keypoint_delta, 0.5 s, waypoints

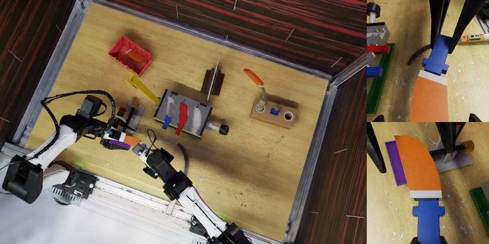R -124 1321 167, -46 70 54, 64 -16 75, 18. L -205 1327 221, 86 44 -26, -34 11 -93, 71. Camera 1469, 0 98 21, 100 0 0

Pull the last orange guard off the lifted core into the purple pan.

R500500500513497515490503488 L500501500524492565475508433
